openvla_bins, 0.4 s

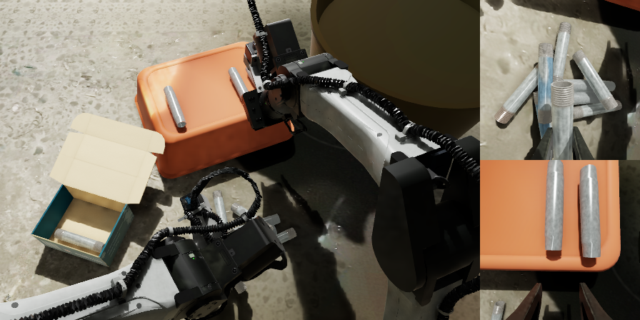R 43 -95 745, -20 5 98, 92 -33 20, 38. L -20 154 655, 10 0 99, 88 -47 -9, 19. Camera 720, 1 -51 -86

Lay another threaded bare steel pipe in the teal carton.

137 157 113 125 131 128 106 94 116 124 119 117 106 0
